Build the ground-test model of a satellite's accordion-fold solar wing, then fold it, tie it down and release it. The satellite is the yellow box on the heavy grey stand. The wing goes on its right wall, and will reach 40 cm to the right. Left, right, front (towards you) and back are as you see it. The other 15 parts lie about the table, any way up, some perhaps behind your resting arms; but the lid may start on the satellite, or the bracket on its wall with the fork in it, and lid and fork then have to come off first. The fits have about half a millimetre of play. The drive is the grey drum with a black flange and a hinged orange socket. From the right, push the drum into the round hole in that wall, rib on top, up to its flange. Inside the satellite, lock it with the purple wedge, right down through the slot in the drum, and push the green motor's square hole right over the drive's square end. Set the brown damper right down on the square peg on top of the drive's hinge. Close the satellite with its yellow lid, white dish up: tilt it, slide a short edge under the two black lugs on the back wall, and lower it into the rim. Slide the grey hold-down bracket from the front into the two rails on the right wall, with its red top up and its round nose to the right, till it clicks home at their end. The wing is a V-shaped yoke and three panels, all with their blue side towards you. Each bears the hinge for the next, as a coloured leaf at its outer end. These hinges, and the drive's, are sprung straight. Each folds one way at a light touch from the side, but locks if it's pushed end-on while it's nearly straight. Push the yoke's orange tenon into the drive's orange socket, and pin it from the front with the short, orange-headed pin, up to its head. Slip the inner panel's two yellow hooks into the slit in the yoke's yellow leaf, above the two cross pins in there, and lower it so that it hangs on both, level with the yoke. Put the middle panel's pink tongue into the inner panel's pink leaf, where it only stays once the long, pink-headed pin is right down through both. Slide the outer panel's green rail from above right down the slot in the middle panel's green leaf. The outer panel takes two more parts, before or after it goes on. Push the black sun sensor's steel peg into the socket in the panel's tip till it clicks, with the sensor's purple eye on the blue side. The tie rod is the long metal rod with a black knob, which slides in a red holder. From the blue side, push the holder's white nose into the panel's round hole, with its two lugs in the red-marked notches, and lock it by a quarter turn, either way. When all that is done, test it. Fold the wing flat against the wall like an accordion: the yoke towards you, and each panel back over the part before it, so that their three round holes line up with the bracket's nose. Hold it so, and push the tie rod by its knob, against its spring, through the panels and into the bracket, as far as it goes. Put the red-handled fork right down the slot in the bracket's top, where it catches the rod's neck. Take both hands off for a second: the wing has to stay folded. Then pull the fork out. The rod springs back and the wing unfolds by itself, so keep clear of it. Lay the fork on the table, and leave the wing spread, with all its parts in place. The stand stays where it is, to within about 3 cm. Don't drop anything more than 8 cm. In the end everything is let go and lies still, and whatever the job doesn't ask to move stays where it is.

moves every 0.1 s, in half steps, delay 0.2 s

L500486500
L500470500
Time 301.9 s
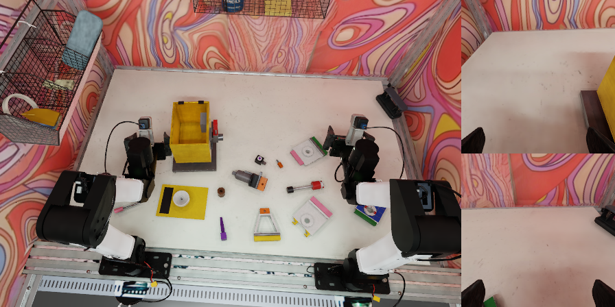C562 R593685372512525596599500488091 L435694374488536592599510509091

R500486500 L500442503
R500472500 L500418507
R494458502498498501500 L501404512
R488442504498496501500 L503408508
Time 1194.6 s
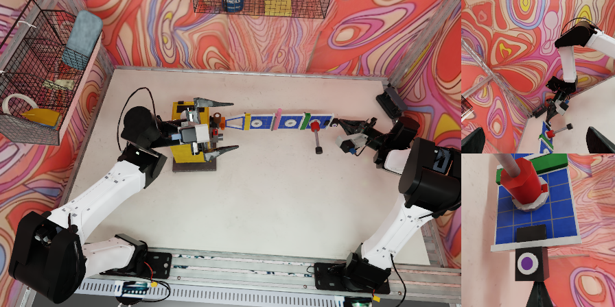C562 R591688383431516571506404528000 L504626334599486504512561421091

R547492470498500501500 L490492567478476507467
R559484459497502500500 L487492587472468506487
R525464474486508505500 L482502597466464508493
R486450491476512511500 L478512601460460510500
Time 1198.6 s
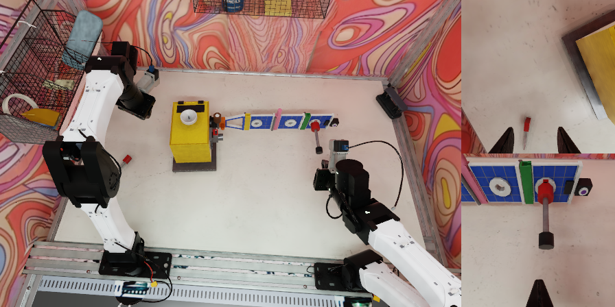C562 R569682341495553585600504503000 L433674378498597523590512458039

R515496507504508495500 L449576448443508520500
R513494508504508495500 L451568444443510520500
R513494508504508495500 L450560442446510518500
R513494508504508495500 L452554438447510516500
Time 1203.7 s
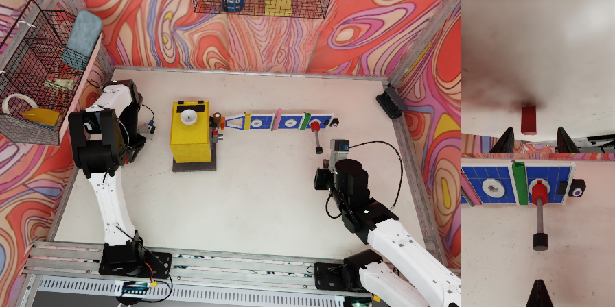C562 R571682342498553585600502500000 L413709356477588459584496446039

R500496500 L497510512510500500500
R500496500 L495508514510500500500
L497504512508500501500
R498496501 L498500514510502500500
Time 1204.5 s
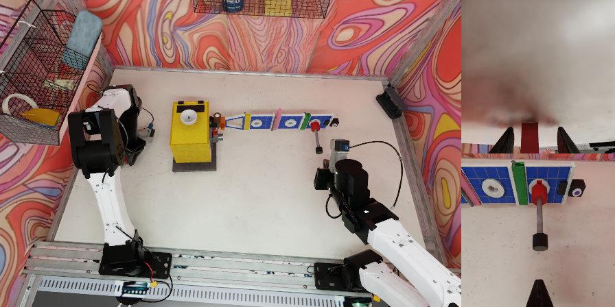C562 R571682342499553585600502500000 L412712355477588459584496446039

L501496514508502501500
L501496514508500501500
L501496514508500501500
L501496514508500501500
L501496514508500501500
L501496514508500501500
L501496512507500500500
L501496512507500500500
L502496509
L503496508
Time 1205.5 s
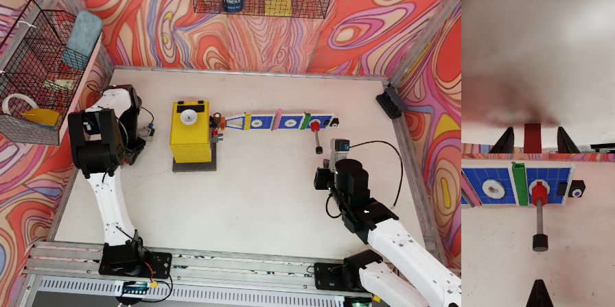C562 R571682342499552585600502500000 L411712356477589460584497446039

L502496506
L504496505
L504496505
L502496503
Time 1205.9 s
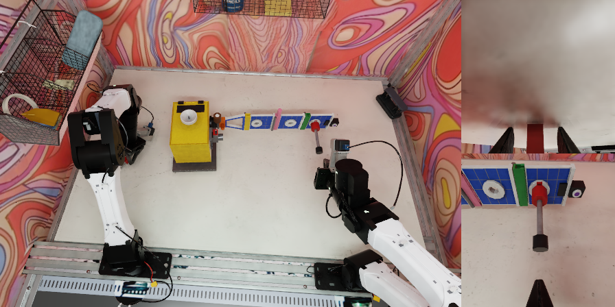C562 R571682342499552585600502500000 L411712357477589461584498446039

L504496505
L504496505
L502496503
L502496503
L502496503
L502496503
L502496503
L502496503
L503496500
L503496498
L503496498
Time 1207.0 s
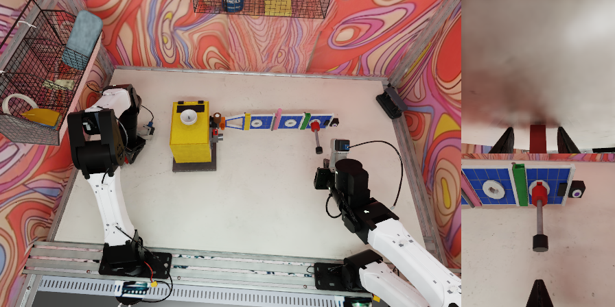C562 R571682342499552585600502500000 L411712357476590462584499446039

L503496498
L503496498
L503496498
L503496498
L502494496
L502494496
L502496496
L502496496
L502498496
L502498496
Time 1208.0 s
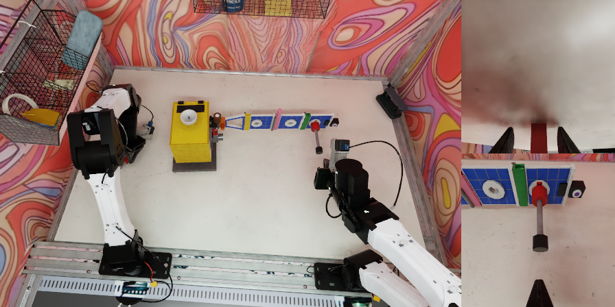C562 R571682342499552585600502500000 L411712358476590463584500446039

L502498496
L502498496
L502498496
L502498496
L502498496
L500498497
L500498497497500500461
L502498499499500498461
L500500500500500500483
L501500502500500500490
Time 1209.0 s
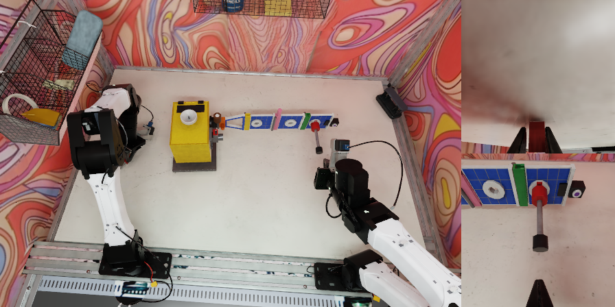C562 R571682342499552585600502500000 L411712357476589462584499446014

L500500503500502500490
L500500503500500500490
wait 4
R504510509499500498540 L504486502
R507520520499500498540 L507472502499502498490
R505526531499500498534 L507450510507500502490
R501530534498498501509 L508434514512498506490
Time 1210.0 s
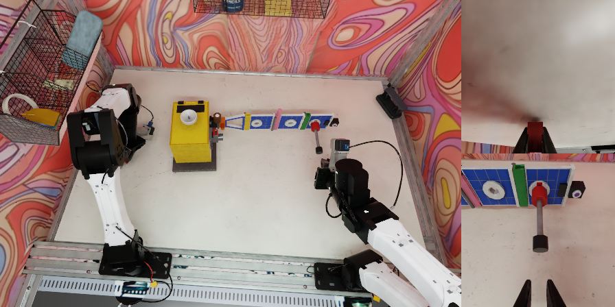C562 R571682343499552585600502500027 L411711357477589462584498446011

R495518524 L517422530523494511490
R495506514502494503500 L525420544533490515490
R495500506504494502500 L521444535527490513490
R495502504 L522450536529486513490
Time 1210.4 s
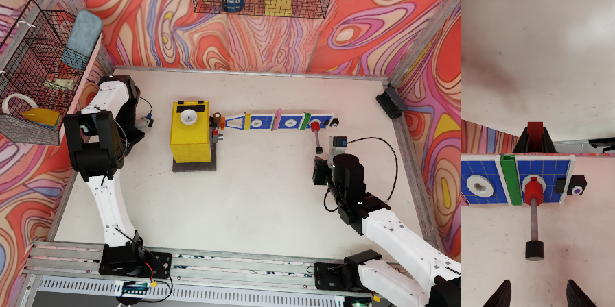C562 R572686347500554584600502498048 L413702360476592468584504446011

R494508499 L519450543535482514490
R496510498 L513460538531484515490
R498512497 L520446545538484514490
R498512497 L524438552544482512490
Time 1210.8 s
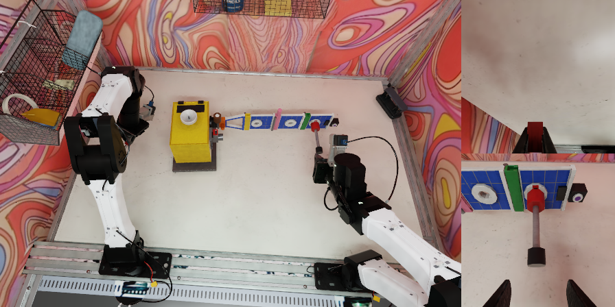C562 R572685348499551586600502499048 L418695365473594479586514452011

R496512495 L516450548538486512490
R498512497 L520442550544484510490
R498512497 L522436551548482507490
R498512497 L520446547540484508490
